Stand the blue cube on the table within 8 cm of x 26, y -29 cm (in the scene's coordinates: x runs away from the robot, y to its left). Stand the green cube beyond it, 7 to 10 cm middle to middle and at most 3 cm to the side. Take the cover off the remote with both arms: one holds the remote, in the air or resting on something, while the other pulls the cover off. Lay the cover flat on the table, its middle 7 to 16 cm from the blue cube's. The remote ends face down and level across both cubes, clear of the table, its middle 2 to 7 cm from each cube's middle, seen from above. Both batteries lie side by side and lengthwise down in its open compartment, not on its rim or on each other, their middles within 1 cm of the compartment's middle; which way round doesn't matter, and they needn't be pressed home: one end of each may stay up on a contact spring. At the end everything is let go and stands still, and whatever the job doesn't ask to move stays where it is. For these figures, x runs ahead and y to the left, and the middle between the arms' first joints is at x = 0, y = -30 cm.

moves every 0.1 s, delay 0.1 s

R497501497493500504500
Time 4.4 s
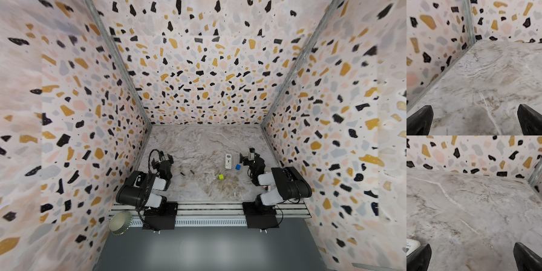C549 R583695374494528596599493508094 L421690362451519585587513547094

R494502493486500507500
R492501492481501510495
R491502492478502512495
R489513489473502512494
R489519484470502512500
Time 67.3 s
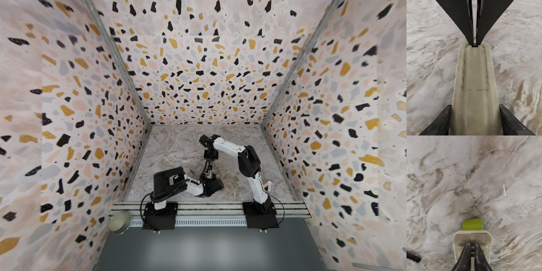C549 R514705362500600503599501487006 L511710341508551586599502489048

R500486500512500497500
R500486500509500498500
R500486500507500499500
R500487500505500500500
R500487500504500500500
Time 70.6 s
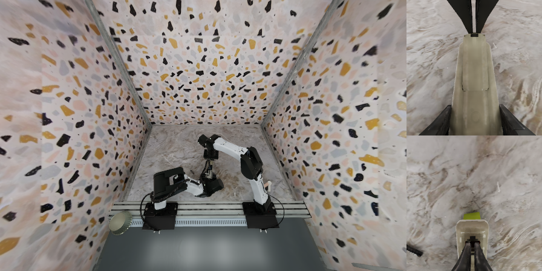C549 R514699361502600508599499488006 L511710341509551585599502489048

R501504525505500499500
R501504526506500499500
R501504525507501499500
R502507524508501499500
R502510524508501498500
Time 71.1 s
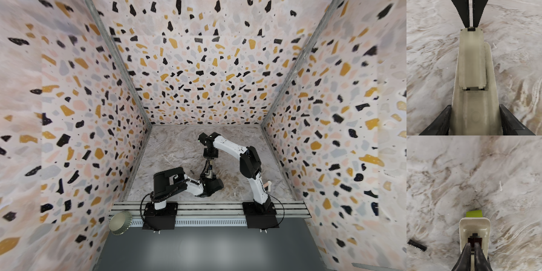C549 R513697362500600504599501489006 L511710341509551585599502489048

R503511524508501498500
R503511524509501497500
R503511525509501497500
R503510523509501497500
R502507521508501498500
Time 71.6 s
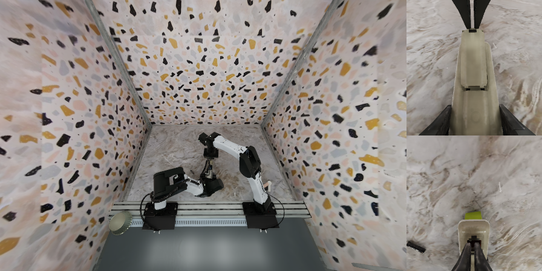C549 R514700364502600505599499488006 L511710341509551585599502489048

R500502516508500499500
R500502513506500499500
R499502509504500500500
R499502505
R499502503
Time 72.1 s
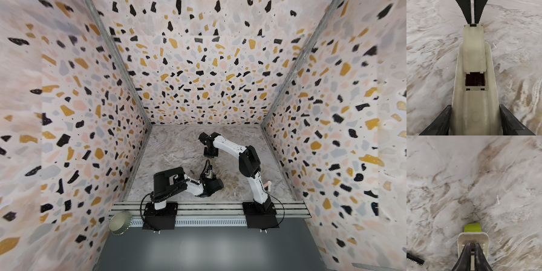C549 R514700367502599511599499489006 L511710341509551585599502489048

R499502501
R499502499
R499502498
R499502498
R499501498
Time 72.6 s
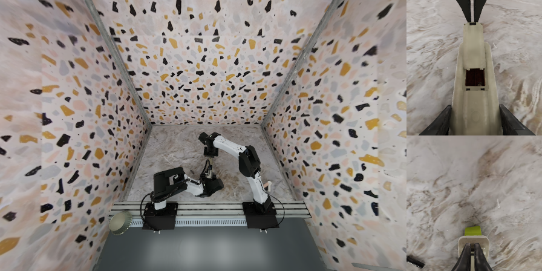C549 R514700368502599512599499489006 L511710341509551585599502489048

R499501498
R499500498
R499500498
R499500498
R499500498
R499491500
R500483502
R507476503497500500500 L500499500500500501529
R514470502495500501500 L500500500500500500529
R530478496490500501500 L501499500500500500526
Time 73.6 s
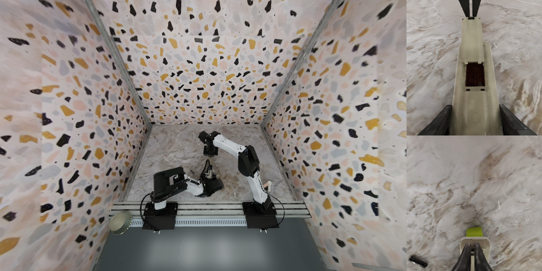C549 R515696371500599511599501487006 L510711341507552585599505489075

R542489489485499500500 L504496502
R537493485486498500500 L505495502501500497500
R537496482486497501500 L505495502501500497500
R535496481487496502500 L505495501501500497500
R525491482490495503500 L505495502501500497500
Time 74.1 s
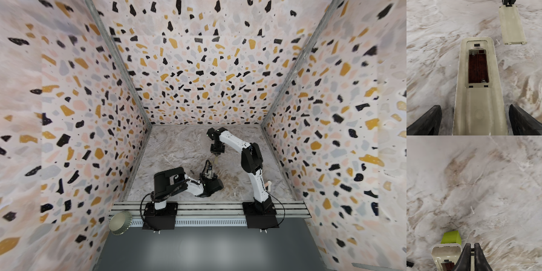C549 R528701371502600495599497484006 L510711341507553585599505489075

R518498486493496503500 L505495502501500497500
R512505489496496503500 L504495501501500497500
R507515489497496503500 L503496501
R502519493499497503500 L502497501
R499515499501498503500 L501483501
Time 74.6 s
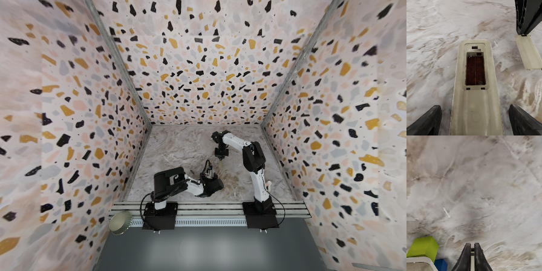C549 R534711367502599487599497486006 L511710341508552585599503489075

R498512501502498503500 L501468500
R498505500501498503500 L500469500
R500506498 L493464500
R500506497 L483467499498499504500
R501505496 L481476498497499506500
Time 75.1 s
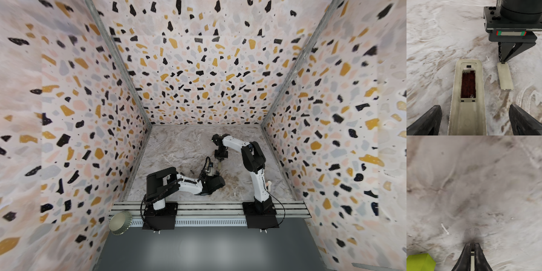C549 R533716368499600491599500486006 L512699342511550586599499489075

R502502494 L470482500495499505500
R503499494497498499500 L460492501492499505500
R503499493497498499500 L448498501490499506500
R503499493497498499500 L444502499490499507500
R503499493497498499500 L446506497489500507500
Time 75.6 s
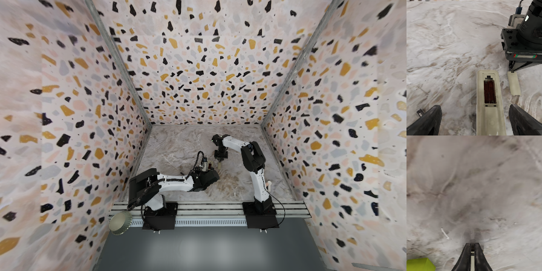C549 R533716368499600491599500487006 L498690344508556583600496493075

R503499493497499499500 L447508495488501507500
R503499494 L461510494490502507500
R503499495 L462510494490502507500
R503499495 L460511494489502507500
R502499495 L450511495488501506500
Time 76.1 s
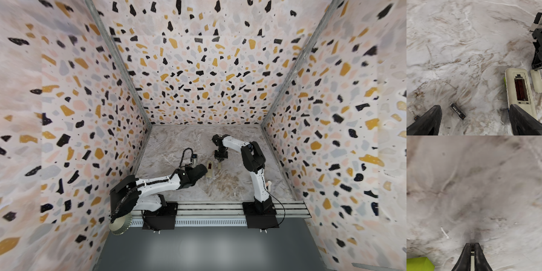C549 R533717368499599490599500488006 L484689345506563578600498495075

R501499497 L461510494491502505500
L464510492490503505500
L463512492488504506500
L455511493487503506500
R499499502 L466511491490503505500
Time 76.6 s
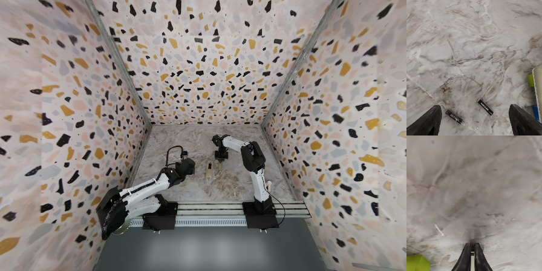C549 R534717367500599488599499488006 L466686347502569572600498500075

R499499502 L468512489489505505496
R499499502 L466513489488505504500
R499499502 L459511492487503504500
R499499502 L471510491489504503500
R499499502 L480510491490507502500
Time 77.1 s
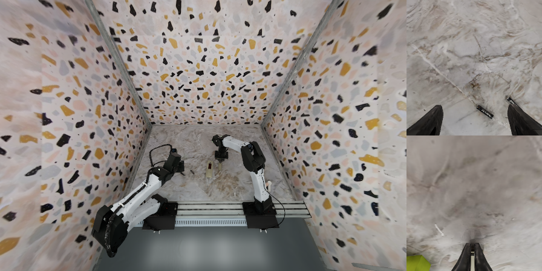C549 R534717367500599488599499488006 L451688346498576565600501502072

R499499502 L484506493492507501500
R499499502 L484501495494505500500
R499499502 L487499496495505500500
R499499501 L492497498497505499500
R499499502 L494496499498504499500
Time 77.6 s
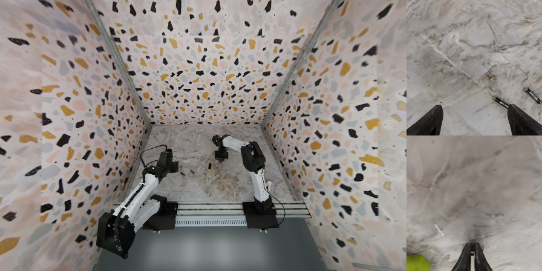C549 R534717367500599488599499488006 L444689345498581559600502501072

L495497499498504499500
R499499501 L495497499498503499500
R499499501 L495497499498503500500
L495498499498503500500
L497499499498503499500
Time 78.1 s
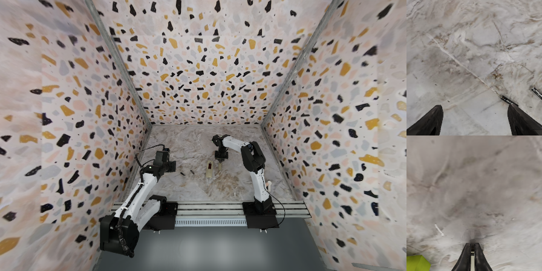C549 R534717367500599488599499488006 L441688345499581558600502500072

hold
L502499499
L503499499
L503499500
hold
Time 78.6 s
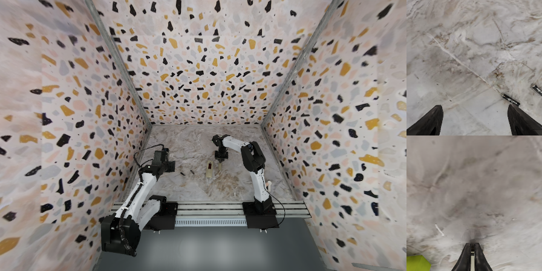C549 R534717367500599488599499488006 L440688345500582557600501498072

hold
hold
hold
hold
R500499501501500500514
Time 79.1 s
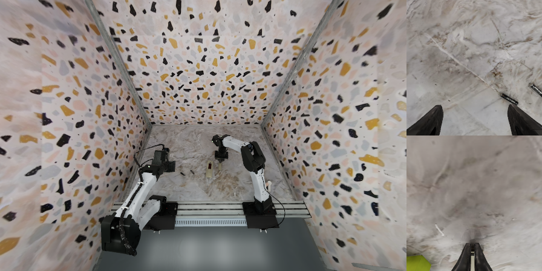C549 R534717367500599488599499488008 L441688345501582557600501497072

R500499501500500500513
R500499500500499500508
hold
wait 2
R500484499 L510504500495493497492
R500470499 L521509500491487494492
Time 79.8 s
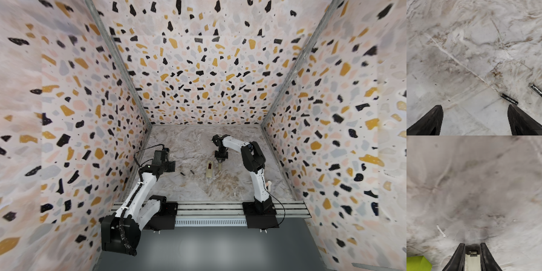C549 R534716367499599488599499488018 L441688345501583556600500498069

R506458497502499501500 L529513499488482493490
R512451493504498502500 L528515497488477494493
R515459491504498501500 L516512496491478496500
R526472487507497502513 L514511497492476498492
R536486482510496501513 L514511496493476499493
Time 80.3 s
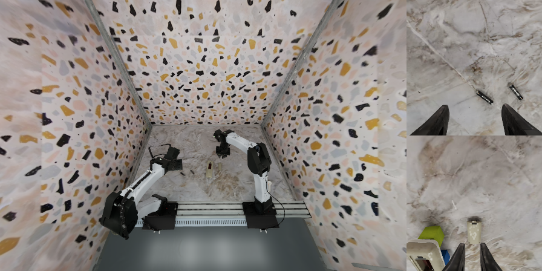C549 R537700365495600496599505489027 L455693345500591542598492517054

R540493481511495502507 L516512497493477500500
R537489490517494503510 L518514495493477502492
R535487498522493503510 L517514495494475503492
R533491498521493502506 L516513495495476504495
R534491499522493500511 L516514495497475506491
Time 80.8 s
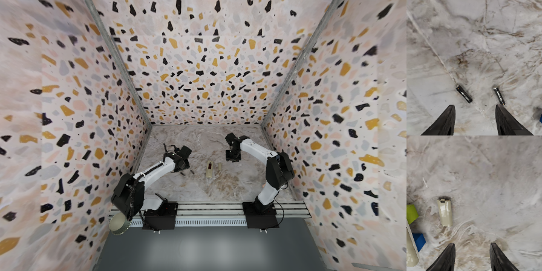C549 R553695356490599511599511494043 L467698346492594533592494539043

R535491500523493499510 L517515495499474508492
R533492499522494498505 L515514494499476508500
R535490499522494496510 L515515494502476509491
R534490500522495495510 L512513494504476510491
R533491500521495494506 L511513494505478511495
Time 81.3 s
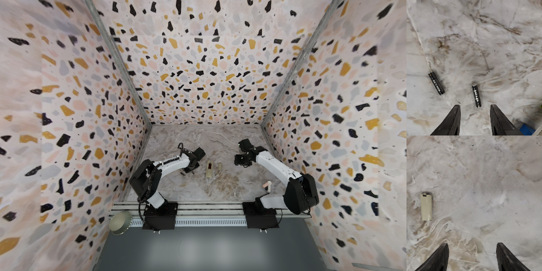C549 R566691351489594532599511501060 L478703346482594530582497558029

R523494504516496495500 L502509494504483510500
R519495506514496495510 L491504494502488509500
R517497506512497494510 L484501494501492508500
R518497503511498494505 L483501493500495508500
R516495504511498495500 L484502493499497508500
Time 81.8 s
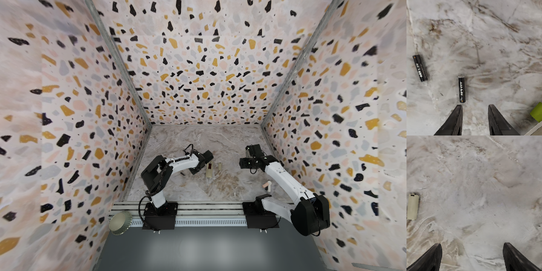C549 R574689348491589546600507506070 L483705346476592531574496568029

R514496506510499496500 L484502493499498508500
R512498506508499496500 L486502494499499507500
R510499506508499496500 L490503495499499506500
R510498506508499496500 L493503496499500504500
R511498505508499496500 L495504496499500503500
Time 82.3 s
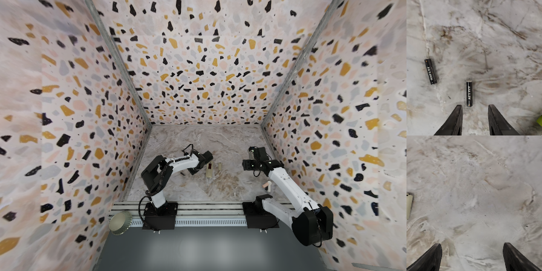C549 R578688347493586550600504507070 L479705345470591530572501569029

R509498506507500497500 L497503497
R506499508506500497500 L499502498
R503500508505500498500
R503500509504500498500
R503500509504500498500
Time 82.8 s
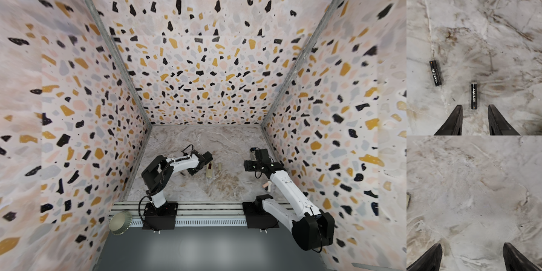C549 R579687346493585552600503508070 L478705345469590530572502569029

R503500509504500498500
R502500508504500499500
R502500506
R501499504
R500499502
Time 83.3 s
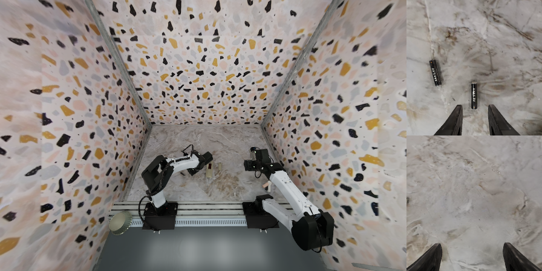C549 R580687349494583556600501508070 L479705345469590530572502569029

hold
hold
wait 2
L503510496500501499500
L505518493
L507523492500502499500
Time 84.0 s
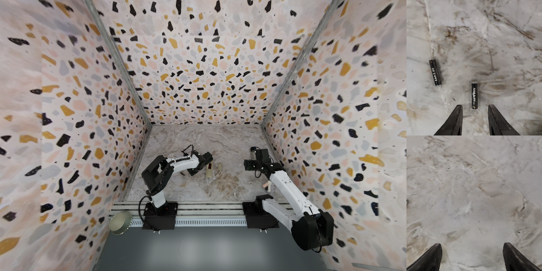C549 R580687349494583556600501508070 L478708342468590529573504568029

L508520495
L508515500502500497500
L507512503502500497500
L506511504501499497500
L505510503
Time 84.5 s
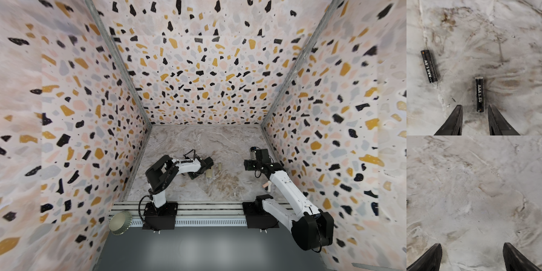C549 R580687349494583556600501508070 L480714341468590529574504567029

L504508503
L503508502
L503509502
L502508501
L502505501
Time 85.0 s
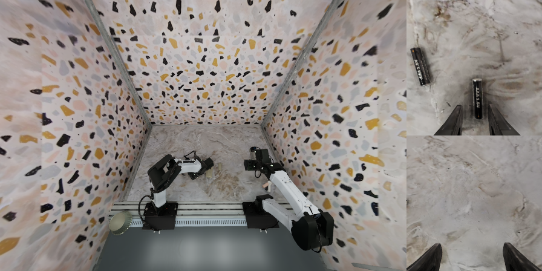C549 R580687349494583556600501508070 L480718341468590529574504567029

L503502502
L503501502
L503501502
L502501501
L502500501
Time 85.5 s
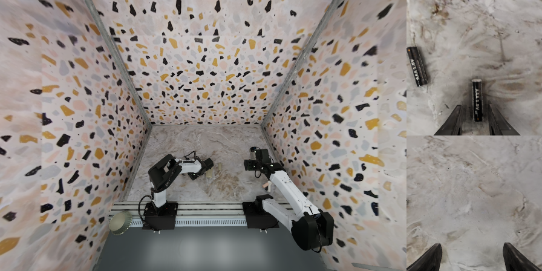C549 R580687349494583556600501508070 L480718342469590530574503567029

hold
hold
hold
L501500499500500499495
L501500499500500499495
L501500499500500500494
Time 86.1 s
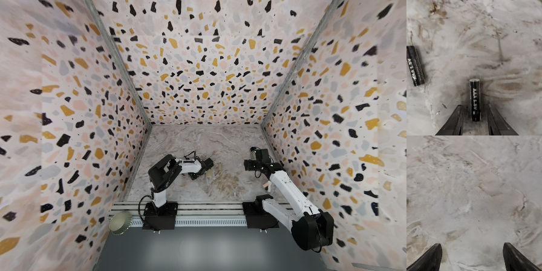C549 R580687349495583556600501508070 L481718342470590531574502568024

L500500499500500500494
L499500499499500500494
L499500499499500500494
L499500499499501500494
L500500499500501500494
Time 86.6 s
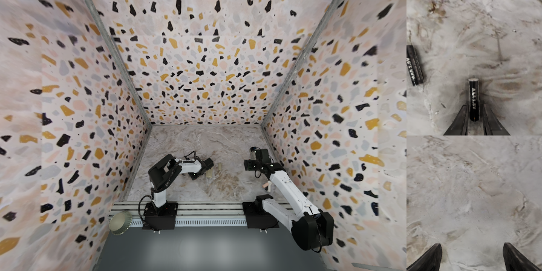C549 R580687349495583556600501508070 L481718342470590530574502568015

L500500499500501500495
L500500499500500500495
L499500500500500500495
L499500500500500500495
L500500500500500500495
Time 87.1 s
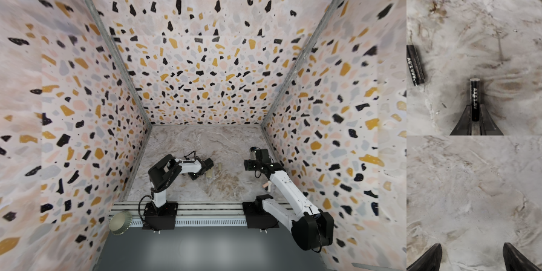C549 R580687349495583556600501508070 L481718342470590530574502568009

L500500499500500500495
L500482500500500500507
L500465500
L500448500
L503434503
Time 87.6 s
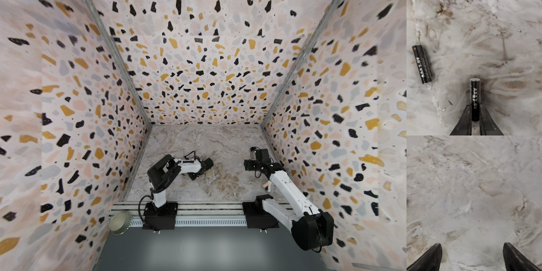C549 R580687349495583556600501508070 L480713341469591529573503568009

L510439502498507499500
L514449498493513501500
L519468495488519502500
L522481494486523501500
L525492493486525501500
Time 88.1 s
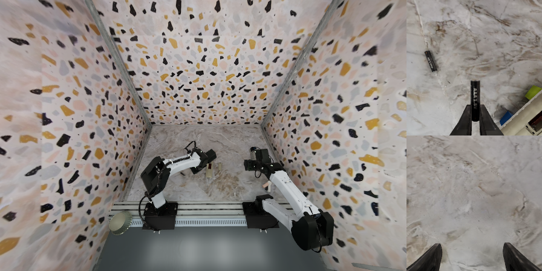C549 R580687349495583556600501508070 L487695343477593528582503557009

L528498493486527501500
L531498495487528499500
L533496497488528497500
L533496498488528496500
L534496498489528496500
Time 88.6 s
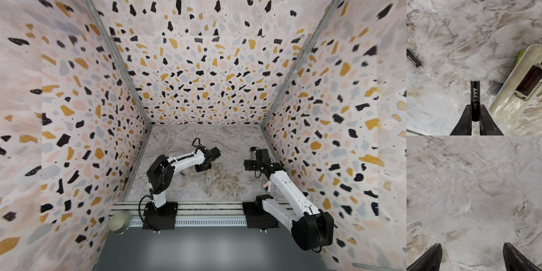C549 R580687349495583556600501508070 L499696341488598517596508525009

L533497497490528496500
L531496497491526495500
L525496498493521496500
L519496503495516496500
L515497507497512497500
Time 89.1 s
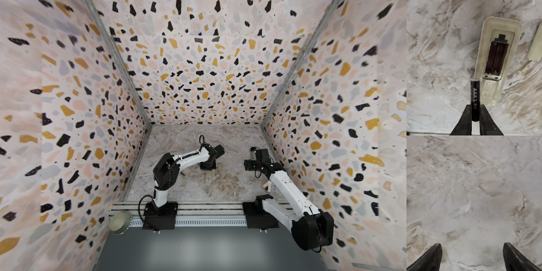C549 R580687349495583556600501508070 L507696340495599509600505501009

L513498509498509498500
L512498510499508498500
L511498512500506498500
L509497513500505498500
L510497514500505498500
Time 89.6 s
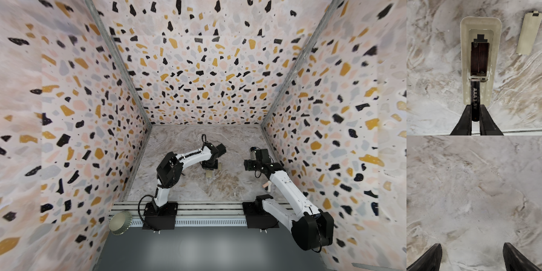C549 R580687349495583556600501508070 L510698342498600506600503491010

L508496511500504498500
L506496508
L504495506
L504495506
L504495507
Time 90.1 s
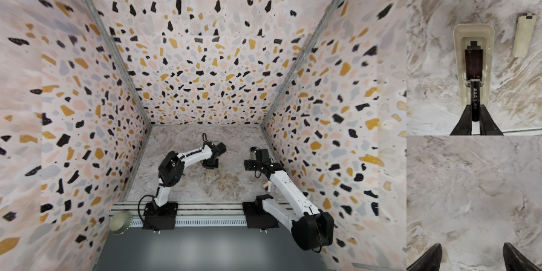C549 R580687349495583556600501508070 L512697343499600505599502488010

L504496506
L502498504
hold
hold
hold
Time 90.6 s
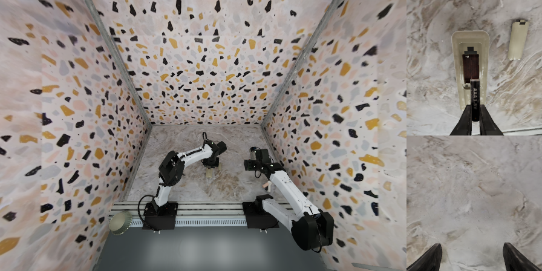C549 R580687349495583556600501508070 L512697345499600506599501487010

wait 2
L501507505
L501512509501500500500
L501514510
L502515509
L502513507
L502512504
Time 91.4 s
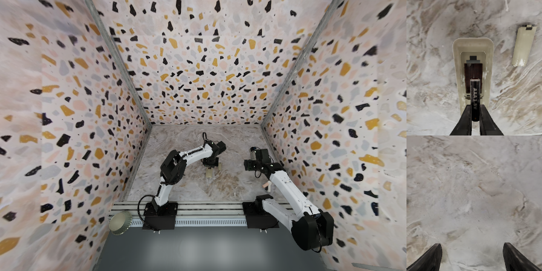C549 R580687349495583556600501508070 L513700347499600506599501488010

L500513502
L499515502
L498514502
L499511504
L500508506
